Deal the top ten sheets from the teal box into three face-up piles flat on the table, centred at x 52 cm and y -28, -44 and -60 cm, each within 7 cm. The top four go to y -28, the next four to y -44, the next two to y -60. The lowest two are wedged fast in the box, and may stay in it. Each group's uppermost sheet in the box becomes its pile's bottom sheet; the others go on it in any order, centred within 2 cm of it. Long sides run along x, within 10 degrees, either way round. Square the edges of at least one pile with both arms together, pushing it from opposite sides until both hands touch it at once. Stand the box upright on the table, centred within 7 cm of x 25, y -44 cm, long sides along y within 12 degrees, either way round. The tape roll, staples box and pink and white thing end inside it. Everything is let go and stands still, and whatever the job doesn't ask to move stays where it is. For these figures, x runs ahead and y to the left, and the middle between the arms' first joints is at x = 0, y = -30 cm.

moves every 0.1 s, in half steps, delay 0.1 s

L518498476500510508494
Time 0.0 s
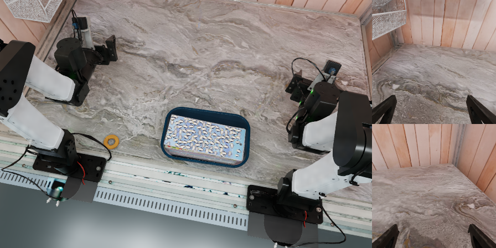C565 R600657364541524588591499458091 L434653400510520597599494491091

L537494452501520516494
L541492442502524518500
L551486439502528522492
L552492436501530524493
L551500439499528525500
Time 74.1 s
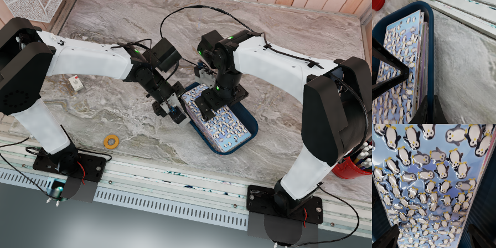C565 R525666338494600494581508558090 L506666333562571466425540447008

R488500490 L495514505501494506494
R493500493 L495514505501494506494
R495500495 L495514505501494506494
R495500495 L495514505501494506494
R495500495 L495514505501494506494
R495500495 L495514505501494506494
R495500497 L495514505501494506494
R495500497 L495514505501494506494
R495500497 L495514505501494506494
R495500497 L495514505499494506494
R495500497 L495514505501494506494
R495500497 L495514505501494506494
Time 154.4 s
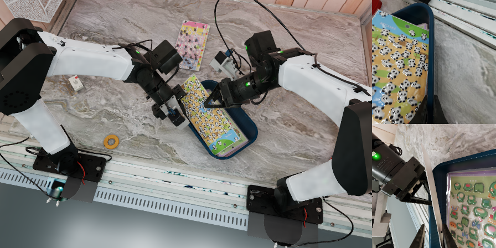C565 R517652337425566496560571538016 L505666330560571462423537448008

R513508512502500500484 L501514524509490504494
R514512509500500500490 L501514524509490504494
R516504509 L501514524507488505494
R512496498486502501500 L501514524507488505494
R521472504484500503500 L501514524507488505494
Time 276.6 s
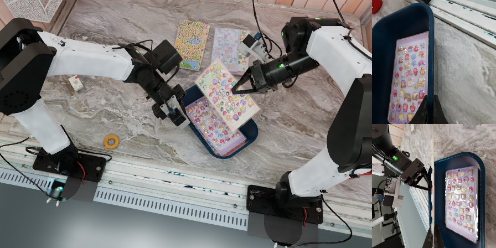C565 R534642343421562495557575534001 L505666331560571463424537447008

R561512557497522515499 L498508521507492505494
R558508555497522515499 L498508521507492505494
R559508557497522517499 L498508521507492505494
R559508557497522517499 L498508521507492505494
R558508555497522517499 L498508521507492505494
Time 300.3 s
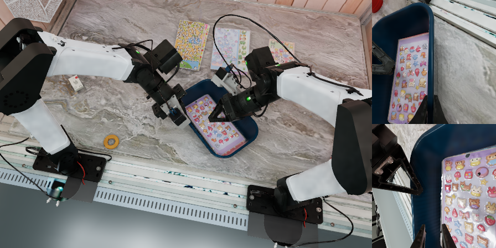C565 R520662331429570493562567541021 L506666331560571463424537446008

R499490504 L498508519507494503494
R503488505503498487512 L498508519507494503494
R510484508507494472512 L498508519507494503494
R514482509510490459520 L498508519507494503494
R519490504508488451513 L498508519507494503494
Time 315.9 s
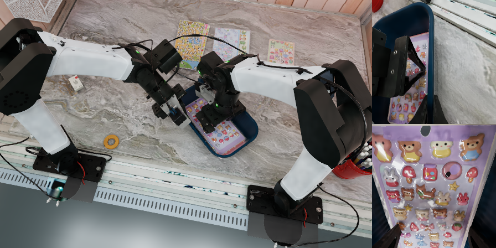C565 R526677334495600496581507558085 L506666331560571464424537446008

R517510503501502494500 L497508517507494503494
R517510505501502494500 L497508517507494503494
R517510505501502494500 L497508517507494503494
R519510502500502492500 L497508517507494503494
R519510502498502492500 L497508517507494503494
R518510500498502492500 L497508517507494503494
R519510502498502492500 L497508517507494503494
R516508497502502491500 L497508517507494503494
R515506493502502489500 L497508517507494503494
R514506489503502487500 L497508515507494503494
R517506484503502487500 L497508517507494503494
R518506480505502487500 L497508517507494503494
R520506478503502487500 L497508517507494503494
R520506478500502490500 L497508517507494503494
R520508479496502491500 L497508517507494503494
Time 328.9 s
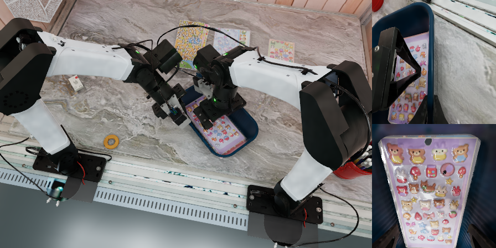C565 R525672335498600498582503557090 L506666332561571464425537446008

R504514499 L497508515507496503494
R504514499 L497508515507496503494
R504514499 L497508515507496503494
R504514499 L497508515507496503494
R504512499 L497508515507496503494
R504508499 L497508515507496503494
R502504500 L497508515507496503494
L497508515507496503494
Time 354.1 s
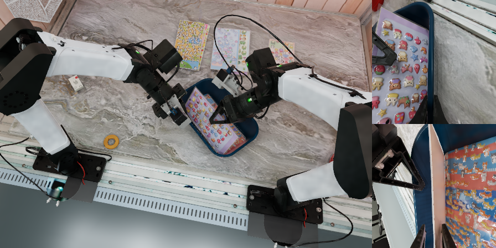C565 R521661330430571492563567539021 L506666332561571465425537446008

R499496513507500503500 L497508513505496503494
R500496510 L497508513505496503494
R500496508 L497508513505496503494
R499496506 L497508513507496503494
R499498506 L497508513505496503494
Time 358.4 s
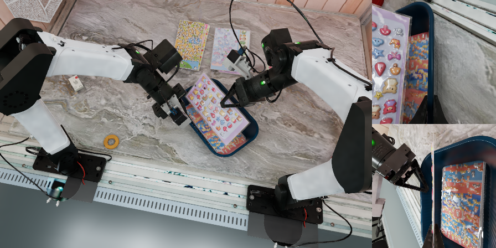C565 R527647338428569498561566544001 L506666332561571465425537446008

R524450507477498517499 L497508513505496503494
R518474498478498513499 L497508513505496503494
R507490486483496508499 L497508513505496503494
R498500478489494504499 L497508513505496503494
R495502485493496504499 L497508513505496503494
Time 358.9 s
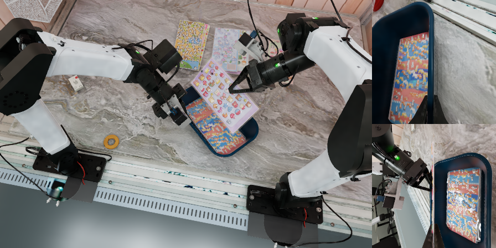C565 R531640340423564493557573539001 L506666332561571465425537446008

R496504491494498501499 L497508513505496503494
R497504495494498501499 L497508513505496503494
R497506495494498501499 L497508513505496503494
R497504495 L497508513505496503494
R497506495 L497506513505496503494
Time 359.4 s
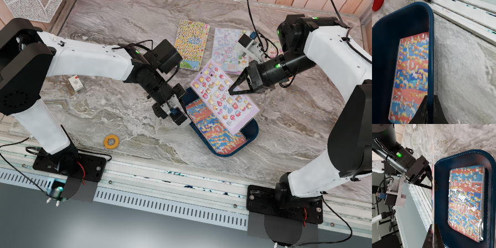C565 R531640340423563492556573539001 L506666332561571465425537446008

R497506496 L497508513505496503494
R497506496 L497508513505496503494
R497506496 L497508513505496503494
R497506496 L497508513505496503494
R497506496 L497506513505496503494
R497506496 L497508513505496503494
R497504496 L497508513505496503494
L497508513505496503494
L497508513505496503494
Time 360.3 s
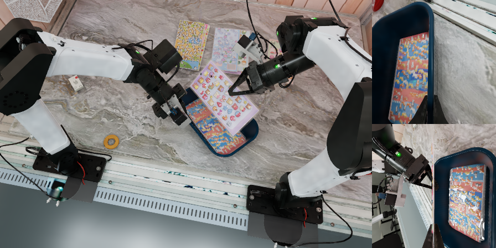C565 R530641340423563491556574538001 L506666332561571465425537446008

L497508513505496503494
R520504518499508504499 L497508513505496503494
R543510538498516509499 L497508513505496503494
R558512553496522511499 L497508513505496503494
R566512562499524513499 L497508513505496503494
R564508560501522514499 L497508513505496503494
R561506557503522514499 L497508513505496503494
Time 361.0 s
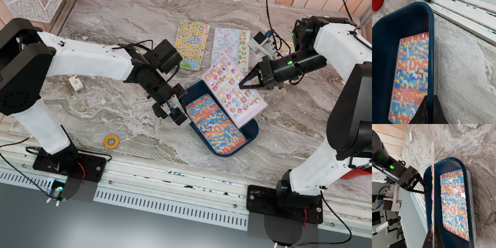C565 R541644349418558500556579527001 L506666332561571465425537446008

R561506557501522514499 L497508513505496503494
R561506559501524514499 L497508513505496503494
R559506559501524514499 L497508513505496503494
R561508559501524514499 L497508513505496503494
R562510563501524514499 L497506513505496503494
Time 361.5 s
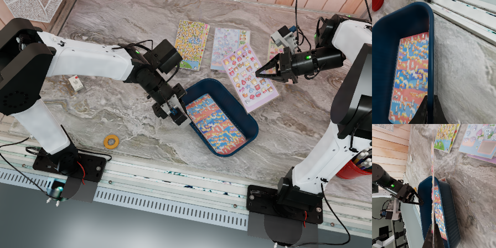C565 R554646360415551513552584516001 L506666332561571465425537446008

R562512563503524514499 L497508513505496503494
R564520562501526514499 L497508513505496503494
R564526560500526512499 L497508513505496503494
R562530561500526512499 L497508513505496503494
R562534563500526512499 L500508510505492503494
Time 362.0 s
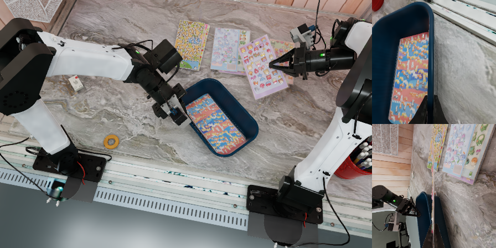C565 R566651372414544526547588508001 L506666332561571465425537446008

R564534564500526512499 L503508505505486503494
R564532564500526512499 L507508503505482503494
R567532566500526512499 L509508496505478503494
R567532566500526512499 L513508495505474505494
R567532566500526512499 L516508490505474505494
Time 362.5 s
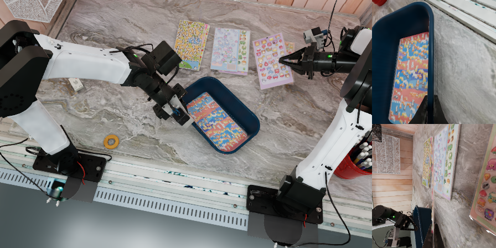C565 R577659383416538539541591499001 L507666332564571471430538439008

R567534566500526512499 L520508490503470505494
R569534565501526514499 L522508487503468504494
R569534565500526512499 L521506485501468504494
R551534549502520510499 L529508480500462502494
R533534532503512505499 L534508477498456502494
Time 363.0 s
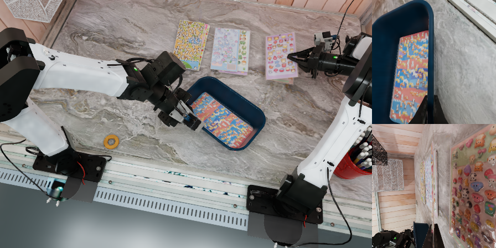C565 R588667392420533551533594491001 L512666330567572485443539428008

R518532519504506501499 L540506475498450502494
R510534510 L540506477495448503494
R507532507 L539506482494448501494
R507528505 L542506485492450500494
R506524501 L542506485492454500494
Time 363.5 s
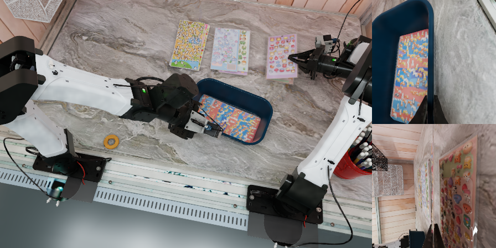C565 R590671395421532553532594492001 L521666327568573509467541415008

R504520499 L540506484490458500494
R502514500498502500514 L533506483490466500494
R500510500498502498508 L527506482490472500494
R500508498495502485510 L517504482490484500494
R500506498494502471500 L510502480490494502494
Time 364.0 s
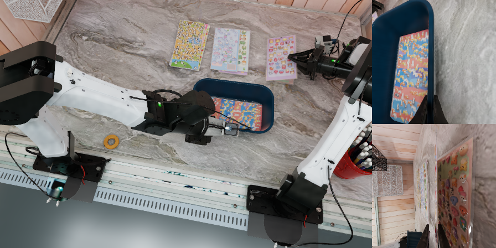C565 R590672395421532553532594492010 L527666328564572527490542410008

R513510495491502457506 L506500478488502502514
R526504497493502448500 L505500474488506500510
R536496497495500444500 L507498474490508500522
R542494497497500444500 L519476474492510491513
R547480499499500453508 L523456475492512489510
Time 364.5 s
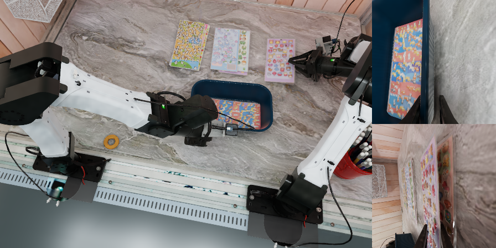C565 R593676393430552550552584485015 L523670328557577528491540409029

R549464498500500461508 L530436476493512485500
R543424499501500465515 L529404474492512483500
R538390498499500467511 L531374473492512481500
R522402499506492470511 L527372501487514476506
R506432501513484473505 L523386530482516471506
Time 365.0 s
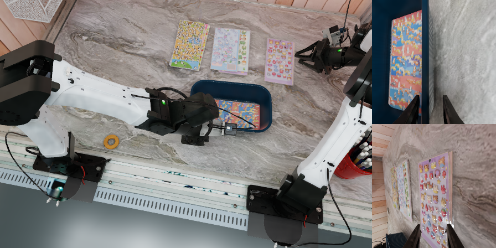C565 R598665395438562548565575487036 L522665328554580527490538408033

R491472496514478479500 L512414549476518472500
R483496495514474481506 L508430558474520475507
R480494502518472480506 L516426550476524470506
R478494511520470479500 L525416544477528466500
R476496513521468481506 L530414547478530464506
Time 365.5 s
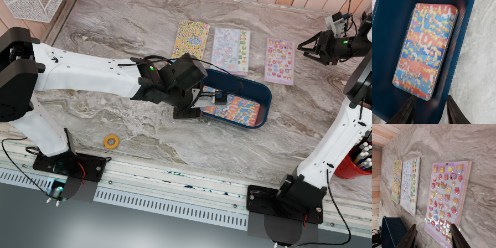C565 R596661394437563546571570502044 L514663343552583519495525403040

R476500511521468481506 L529418551479530466506
R477508509519470484500 L527426552479530468500
R475510505518470486506 L523432550479530470506
R473508510520468486505 L519434551479530468506
R473506510520468486500 L518432549481530467500
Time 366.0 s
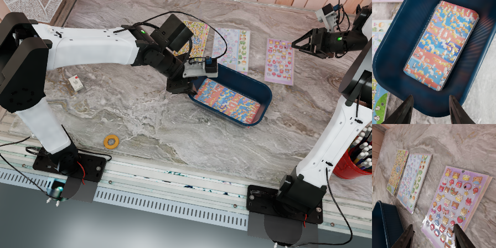C565 R591660396434563541575561527054 L510660361556583505494510401049

R471504510520468488506 L519434553483530467507
R471504508520466488506 L522434555483528467507
R473506508520468488500 L523436552485528466500
R473508506518468488505 L535452552491526467509
R472510504518468490505 L547468550497524468509
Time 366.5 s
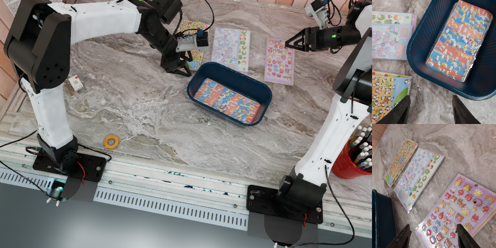C565 R586659398431563536572550548062 L506660377559581493492497400058

R475508505518470490500 L559476549501522467506
R476512505518468490500 L563480557503520467509
R476514503518468488500 L563476567505518464509
R478518504518468488500 L562472573507516464505
R478520501516468489506 L562474573507516464509
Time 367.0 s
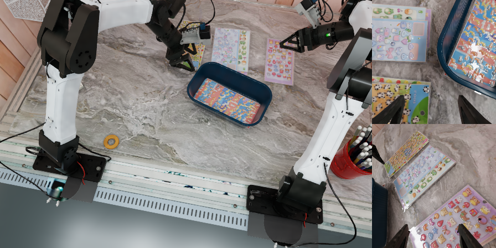C565 R581660400429563531563539567064 L511669390560579488489494401070

R480522502516468489506 L562476571507516466509
R482522500516468489500 L561476567507516466506
R481522498516468487500 L558482564506514468500
R481522498514468487500 L557488560506514468500
R481522498513468485500 L554492556506514470500
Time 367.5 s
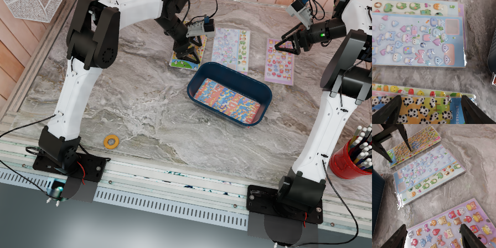C565 R578661401427563526552527581070 L516676403563577489488495401078

R479526498515464483506 L544486534505514474500
R476532495516460480506 L529482512501512477500
R476534495520456479507 L520478496498510482500
R476536493520456479500 L515476495499510484500
R474538493513466483500 L515476495499510484500
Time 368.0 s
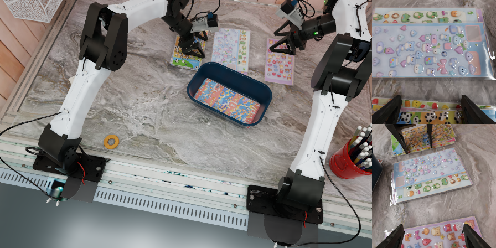C565 R574663403427565519533509594078 L521677410567574490486499401078

R474538491505476487500 L517474494499510484500
R476536493500486490500 L517474494499510484500
R480538494496492493500 L517474494498508482500
R487536497496496493500 L517474494498508482500
R490528500498496492500 L517476494498508482500
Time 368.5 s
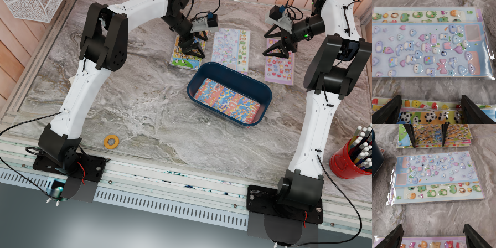C565 R568668403427567513521503598079 L520677410566574489486499401078

R490522502500496492500 L517476494498508482500
R489520504500496492500 L517476494498508482500
R488522502500498492500 L517476494498508482500
R494520499498498492500 L517476494498508482500
R499516496498500492500 L517476494499508484500
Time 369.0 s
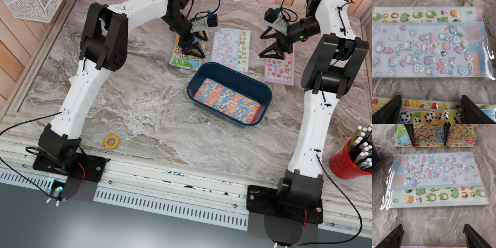C565 R565671403427567512518503598079 L520677410567574489485498401078

R504502501500500492500 L515478493499508486500
R504502499498500492500 L515480495500508488500
R504498499500500492500 L515482495500508488500
R504498499500502492500 L515480495502506489500
R504500499499502494500 L516480497502506489500
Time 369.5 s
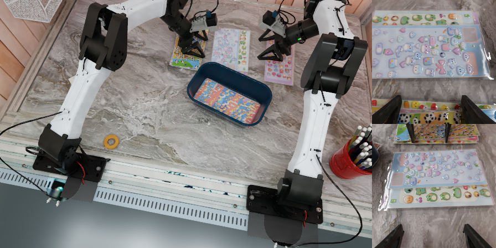C565 R565672403427568512518502598079 L521677410568572487484498401078

R504496499499500494500 L516480497502506489500
R504490501501500494500 L515480495502506491500
R504490501501500494500 L515480495502506491500
R503498495497502495500 L513480495500506492500
R503500495497502495500 L515480495502506491500
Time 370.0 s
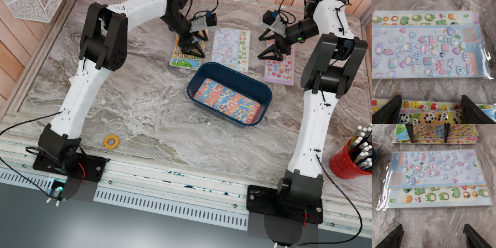C565 R565672404427568513518501598079 L521677410568572487484498401078

R501500496497500495500 L516480497502506489500
R501498496499500494500 L516480497502504489500
R504498497499500494500 L516480497502504489500
R504498497497502495500 L513480495500506492500
R504498497499502494500 L513480495502506491500
R504498497499500494500 L513480495502506491500
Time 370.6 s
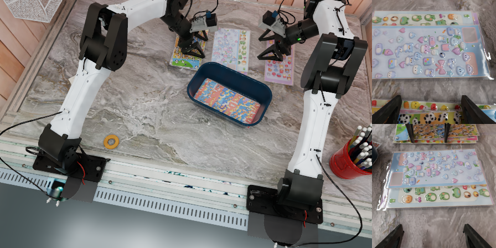C565 R565672404427568512518501598079 L521677410569572487484498401078

R504498497499500494500 L516478497502504491500
R504494497499500494500 L514480497502504491500
R504496497499502494500 L514480497502504491500
R504496497499502494500 L513480495500504492500
R504496497499500494500 L513480495500504492500
R504492499499500494500 L513480495502506491500
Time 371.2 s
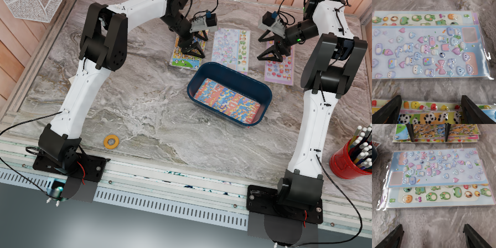C565 R565672403427568512518502598079 L521677410569572487484498401078

R504492499499500494500 L513480495502506491500
R504494497499502494500 L513480495502504491500
R503500495497502495500 L513480495500504492500
R501502494497502495500 L513480495500504492500
R502496498499500494500 L514478497502504491500
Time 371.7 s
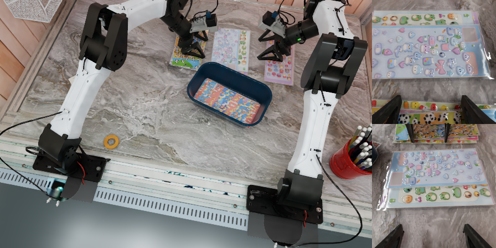C565 R565672403427568512518502598079 L521677409569572487484498401078

R504494497499500494500 L514478497502504491500
R504492499499500494500 L514478497502504491500
R504492499499502494500 L513478495502504491500
R504494497499502494500 L513478495502504491500
R501498496497500495500 L513480495500504492500
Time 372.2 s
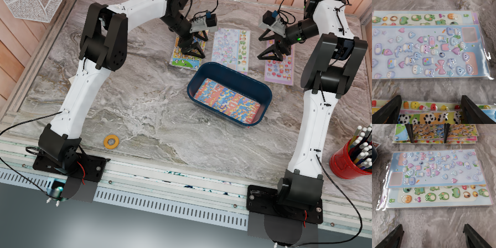C565 R565672404427568513518501598079 L521677409569571487484498401078

R503498495497500495500 L512478498502504491500
R504496497499500494500 L512478498503504493500
R502496498497502495500 L512478498503504493500
R503498495497502495500 L512478498501504494500
R503498495497502495500 L512478498501504494500
R501514494499500494500 L525482495502504491500
